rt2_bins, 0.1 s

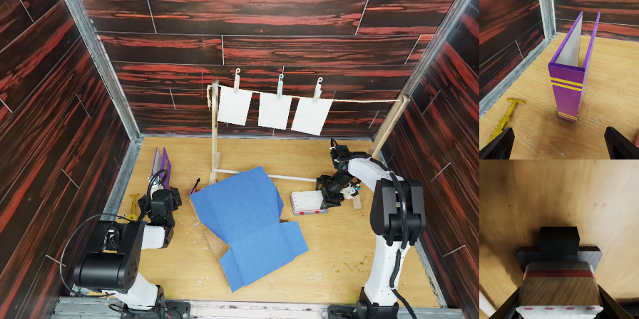R 395 -245 38, -2 26 -96, -100 -8 0, 70. L 376 366 87, 82 41 -41, 42 -91 -7, 91. Camera -101 53 893, 63 2 -78, 3 -100 0

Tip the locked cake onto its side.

0 127 128 130 128 130 128 174 128 128 128 128 128 128 0
